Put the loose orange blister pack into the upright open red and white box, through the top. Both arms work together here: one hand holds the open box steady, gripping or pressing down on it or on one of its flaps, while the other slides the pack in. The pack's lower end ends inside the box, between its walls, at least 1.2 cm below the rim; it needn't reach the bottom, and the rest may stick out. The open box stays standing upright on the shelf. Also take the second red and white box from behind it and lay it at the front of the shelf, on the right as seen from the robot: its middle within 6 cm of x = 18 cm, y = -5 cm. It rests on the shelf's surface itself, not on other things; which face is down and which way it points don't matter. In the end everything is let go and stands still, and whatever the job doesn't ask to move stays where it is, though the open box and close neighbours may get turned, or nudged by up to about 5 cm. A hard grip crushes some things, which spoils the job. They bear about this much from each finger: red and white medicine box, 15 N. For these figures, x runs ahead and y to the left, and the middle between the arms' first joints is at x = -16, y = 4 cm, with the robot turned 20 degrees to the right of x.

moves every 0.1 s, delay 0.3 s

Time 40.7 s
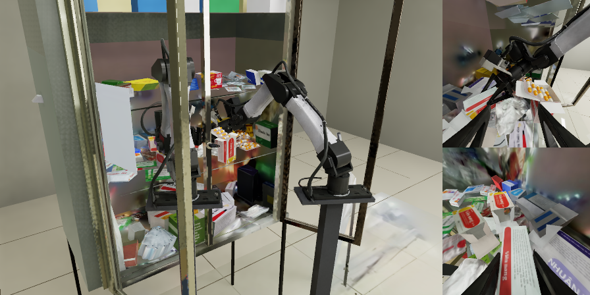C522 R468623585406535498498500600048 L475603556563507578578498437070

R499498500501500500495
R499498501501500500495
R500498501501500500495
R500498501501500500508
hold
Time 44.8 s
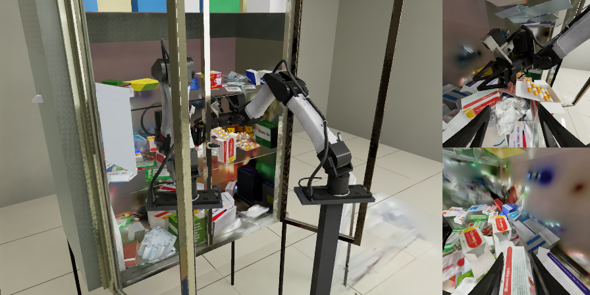C522 R466608587401514500499492600046 L475603556563507578578498437070

R498528503492502491500
R498532501493502491500
R498530500496502493500
R498530500497501493500
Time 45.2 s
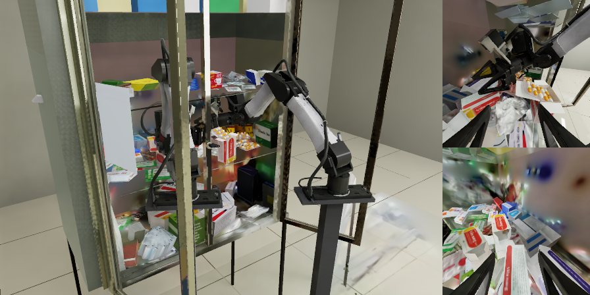C522 R466609587402518500500497600065 L475603556563507578578498437070

R499532499497501492500
R499532500498501492500
R499534499498501492500
R499534499499500492500
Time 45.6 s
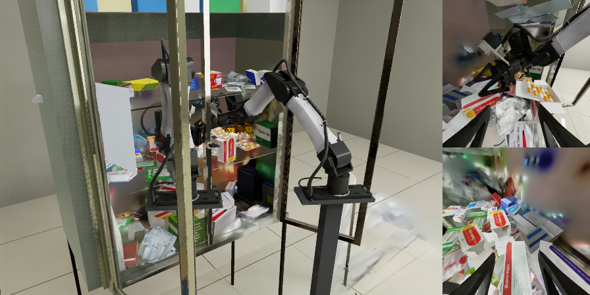C522 R466612588403524501501501600065 L475603556563507578578498437070

R499532499498500494500
R499532499498500494500
R499534498497500494500
R499532498497500494500
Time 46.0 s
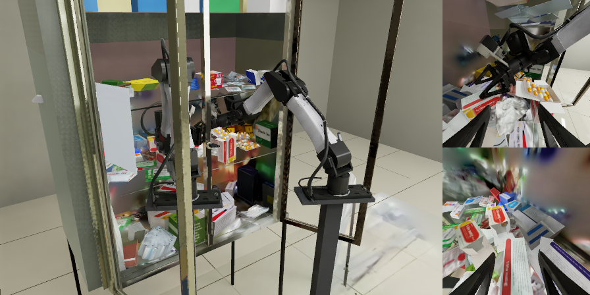C522 R466614588404529501501500600065 L475603556563507578578498437070

R499529498497500495500
R499527498497500496500
R498526498497500497500
R499526498497500497500
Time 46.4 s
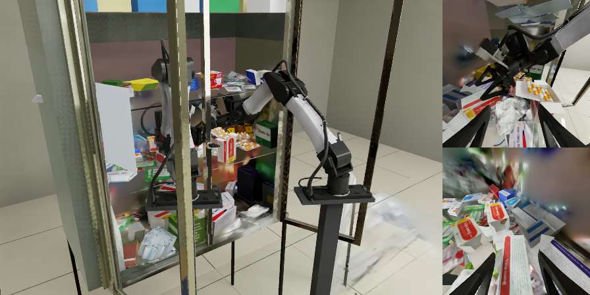C522 R466616588405531501502500600065 L475603556563507578578498437070

R499526497497500497500
R500523497497500497500
R500514498
R500506499
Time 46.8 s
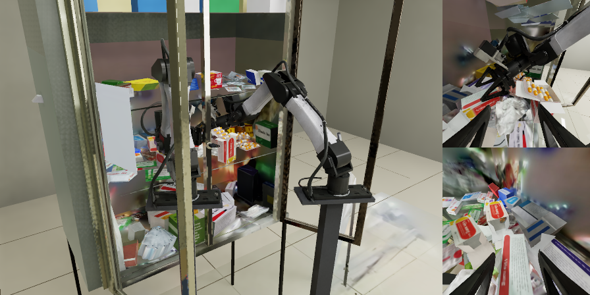C522 R466618588405532501502500600065 L475603556563507578578498437070

R500503499
R500503499
R500502499
R500502499
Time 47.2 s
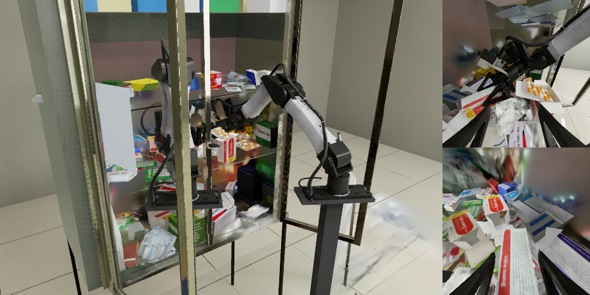C522 R465622587406534501502502600065 L475603556563507578578498437070

R500502499
R500502499
R500502500
hold
R500501499500499500491
R500501499500498500491
R500501498500497500490
R500501497500496501495
R500500497499496501495
R500500497499497501500
R501500497
